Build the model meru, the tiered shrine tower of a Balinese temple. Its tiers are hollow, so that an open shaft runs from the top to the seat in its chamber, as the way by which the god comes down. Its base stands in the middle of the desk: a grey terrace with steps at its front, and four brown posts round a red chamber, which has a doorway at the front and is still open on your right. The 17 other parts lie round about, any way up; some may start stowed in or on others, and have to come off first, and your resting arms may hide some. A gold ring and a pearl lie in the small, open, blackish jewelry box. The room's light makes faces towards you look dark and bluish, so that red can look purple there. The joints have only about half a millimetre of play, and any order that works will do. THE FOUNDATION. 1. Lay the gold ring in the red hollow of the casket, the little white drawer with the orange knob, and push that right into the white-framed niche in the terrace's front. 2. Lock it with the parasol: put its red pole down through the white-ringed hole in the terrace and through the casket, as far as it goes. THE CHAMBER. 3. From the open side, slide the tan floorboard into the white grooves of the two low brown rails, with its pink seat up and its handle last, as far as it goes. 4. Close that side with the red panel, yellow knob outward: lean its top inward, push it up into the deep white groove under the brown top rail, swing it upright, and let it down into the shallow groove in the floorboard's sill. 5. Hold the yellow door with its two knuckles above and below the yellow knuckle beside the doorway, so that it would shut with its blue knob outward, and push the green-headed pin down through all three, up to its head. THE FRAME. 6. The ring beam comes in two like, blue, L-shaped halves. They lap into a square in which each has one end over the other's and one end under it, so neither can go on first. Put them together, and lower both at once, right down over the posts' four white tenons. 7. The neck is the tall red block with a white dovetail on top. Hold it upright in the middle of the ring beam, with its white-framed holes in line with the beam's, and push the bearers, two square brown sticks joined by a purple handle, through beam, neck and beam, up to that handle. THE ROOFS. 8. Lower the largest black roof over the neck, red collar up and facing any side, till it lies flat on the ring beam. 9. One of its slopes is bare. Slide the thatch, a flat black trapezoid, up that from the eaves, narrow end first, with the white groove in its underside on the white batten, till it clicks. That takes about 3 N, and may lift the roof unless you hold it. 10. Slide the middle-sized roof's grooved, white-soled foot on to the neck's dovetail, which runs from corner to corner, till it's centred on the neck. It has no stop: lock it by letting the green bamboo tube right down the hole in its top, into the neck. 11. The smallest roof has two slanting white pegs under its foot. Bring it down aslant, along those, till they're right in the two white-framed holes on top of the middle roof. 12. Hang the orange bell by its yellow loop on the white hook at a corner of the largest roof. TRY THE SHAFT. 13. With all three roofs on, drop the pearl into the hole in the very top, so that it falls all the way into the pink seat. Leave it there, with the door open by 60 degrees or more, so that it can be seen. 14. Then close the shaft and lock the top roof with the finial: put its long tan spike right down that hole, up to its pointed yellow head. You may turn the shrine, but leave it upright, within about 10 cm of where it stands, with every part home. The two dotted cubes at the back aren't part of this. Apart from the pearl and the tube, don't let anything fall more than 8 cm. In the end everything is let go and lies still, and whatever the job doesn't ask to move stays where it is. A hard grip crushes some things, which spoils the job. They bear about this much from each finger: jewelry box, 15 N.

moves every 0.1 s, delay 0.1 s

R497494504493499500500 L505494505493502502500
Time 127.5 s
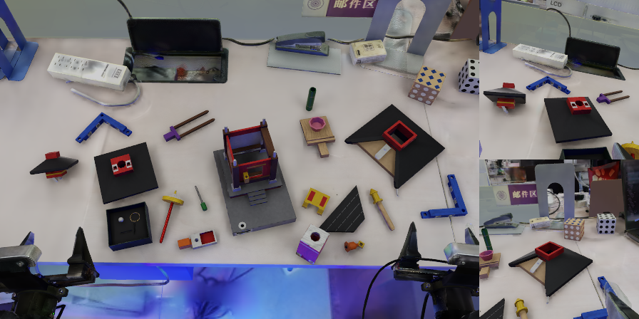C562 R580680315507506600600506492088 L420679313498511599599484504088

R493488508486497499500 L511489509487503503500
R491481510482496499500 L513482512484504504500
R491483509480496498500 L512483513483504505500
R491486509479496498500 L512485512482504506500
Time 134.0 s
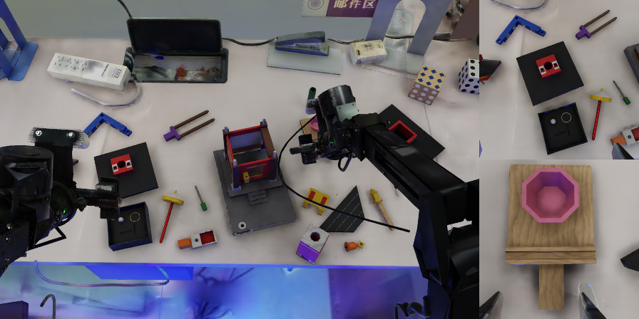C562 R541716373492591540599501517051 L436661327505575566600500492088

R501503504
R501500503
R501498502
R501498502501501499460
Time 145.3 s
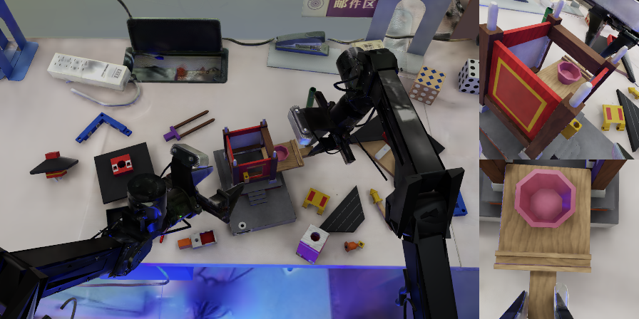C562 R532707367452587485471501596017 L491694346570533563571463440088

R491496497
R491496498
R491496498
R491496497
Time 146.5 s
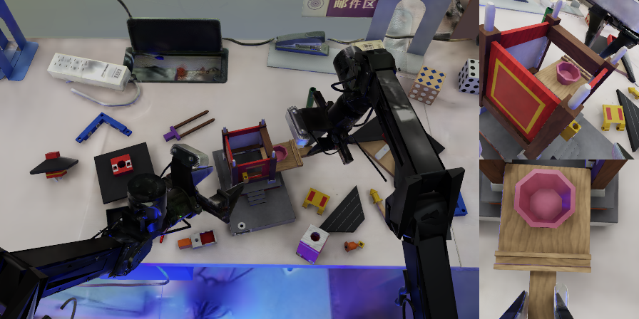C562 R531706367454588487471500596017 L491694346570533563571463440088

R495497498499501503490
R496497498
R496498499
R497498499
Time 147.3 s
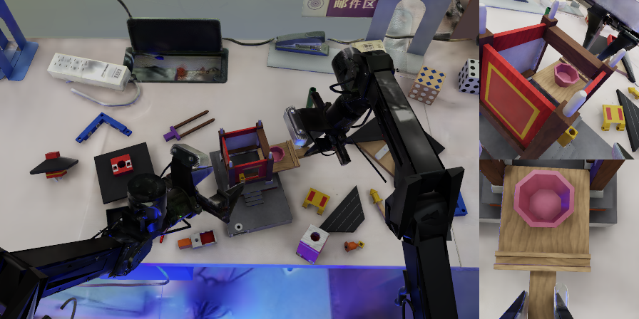C562 R529706367452587486472500596017 L491694346570533563571463440088

hold
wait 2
R504500501
R507500502
R509500503500500501490
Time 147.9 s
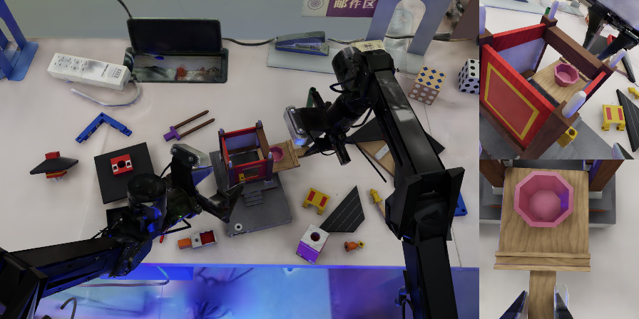C562 R529705367451586486472500596017 L491694346570533563571463440088

R509502503
R514507503499501499490
R518508504
R519508504500500497490
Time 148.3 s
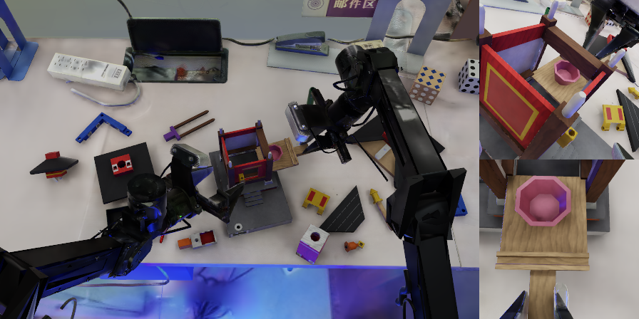C562 R528703367445582485472499596017 L491694346570533563571463440088

R519509504500500495490
R519509504501501494490
R519510504501501493490
R520510504501501492490
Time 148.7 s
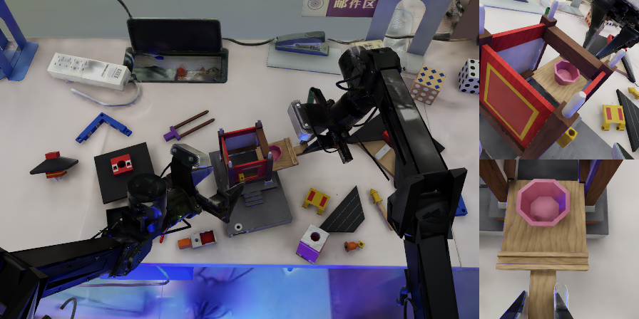C562 R528703367443581484472499596017 L491694346570533563571463440088

R520509504501500491490
R518509504501500491490
R516510503501501492490
R513511502501501493490
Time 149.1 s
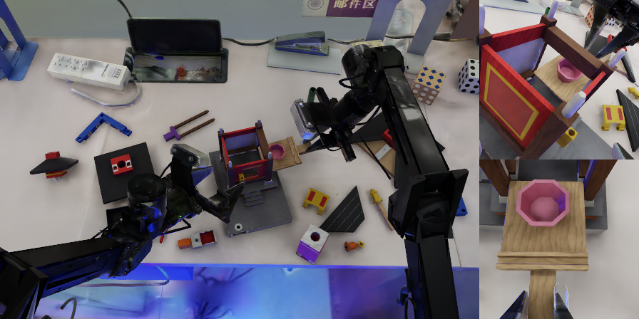C562 R531704367444582485473499596017 L491694346570533563571463440088

R510506502501500494490
R506501502501500495490
R503502501
R501504500
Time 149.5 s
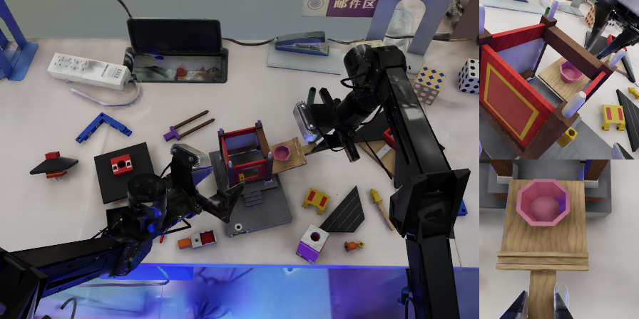C562 R533704367449585485472500596017 L491694346570533563571463440088

R499502501
hold
hold
hold
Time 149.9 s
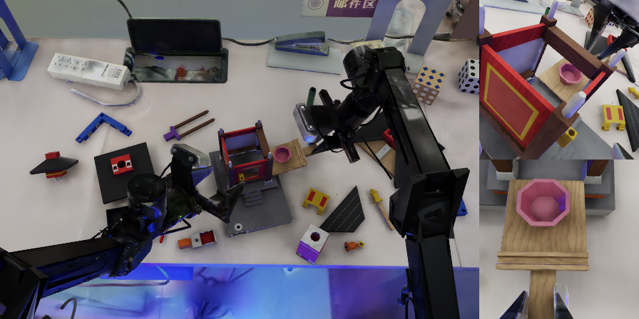C562 R533705367449585485472500596017 L491694346570533563571463440088

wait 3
R501498498 L493488495
R502496496 L485477490
R502495496 L487480491499500501500
R503492497 L487483499499502508467
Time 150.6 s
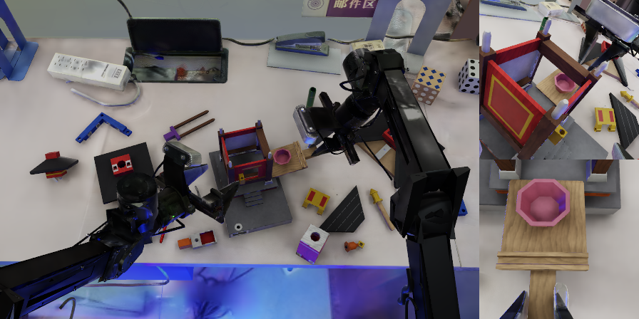C562 R533705366450585484473501596017 L488686344570531564571463440088

R504492497501500502490 L486480505499504514467
R509496496499505506490 L486489514500507518460
R512499496498508510490 L489509517499509520475
R513500499498510512490 L488528517498511521466
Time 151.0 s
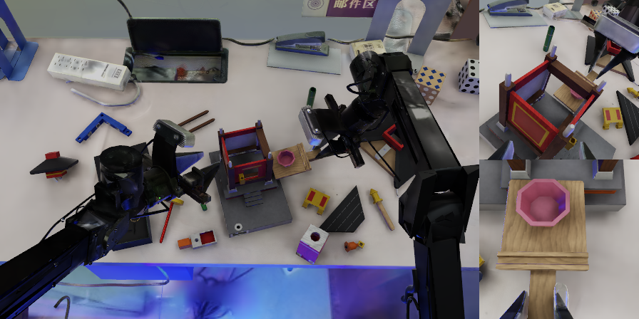C562 R537706364444582485478503597017 L483680349567544560573477435035

R510499500498510512490 L487530517498512520477
R503496500499506508490 L486530518499513518477
R498494500501502504490 L485532517499515517487
R496494500 L490522508499511511500
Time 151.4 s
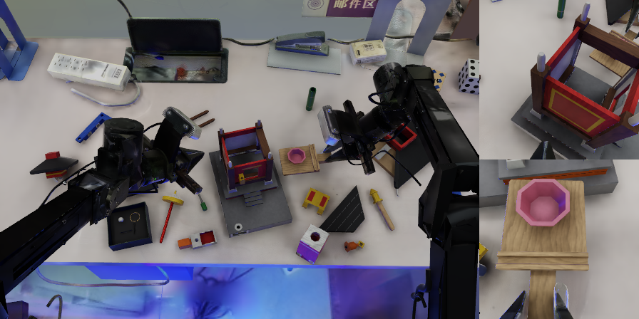C562 R540707364436576488486504599017 L478691357563560550566492425000

R497494500 L491523505499510509500
R498495500 L490527509499512509500
R498495499 L488530509498511509500
R498496499 L491532506498509507500
